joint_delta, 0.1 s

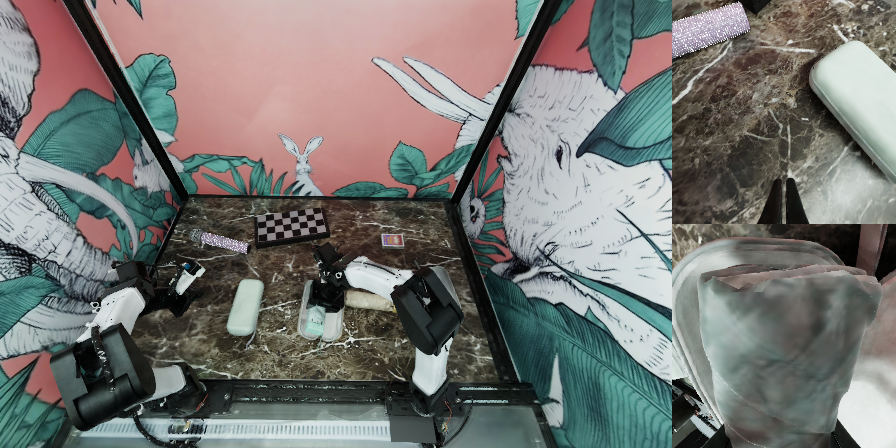R joints 41 105 68 -40 -25 46, 236 -9 51, -13 45 -88, -8 -89 -44, 47. L joints 28 73 40 -40 36 65, 260 345 85, 49 -39 -78, -63 -78 -1, 3. Camera -119 -60 889, 63 -1 -77, 1 -100 1

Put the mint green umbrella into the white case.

R520538577433549513485 L500500500500500500501
